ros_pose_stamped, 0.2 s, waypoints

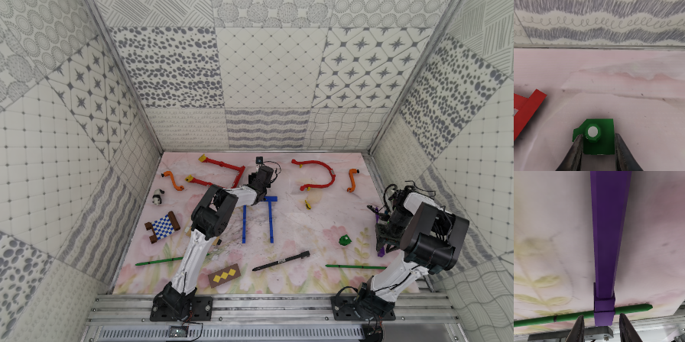R 188 -434 40, -32 8 -94, -27 -96 1, 32. L 556 40 36, 87 0 -50, 1 -100 0, 30. Camera -118 57 881, 64 -1 -77, 0 -100 0
right_pose: {position: {x: 0.1885, y: -0.4337, z: 0.0403}, orientation: {x: -0.976, y: 0.137, z: 0.167, w: 0.017}}
right_gripper: {position: 0.0325}
left_pose: {position: {x: 0.5559, y: 0.0400, z: 0.0365}, orientation: {x: 0.865, y: 0.003, z: 0.501, w: 0.001}}
left_gripper: {position: 0.0300}

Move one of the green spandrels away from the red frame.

right_pose: {position: {x: 0.1853, y: -0.4339, z: 0.0286}, orientation: {x: -0.976, y: 0.136, z: 0.166, w: 0.019}}
right_gripper: {position: 0.0319}
left_pose: {position: {x: 0.5680, y: 0.0450, z: 0.0321}, orientation: {x: 0.863, y: 0.000, z: 0.505, w: 0.000}}
left_gripper: {position: 0.0297}
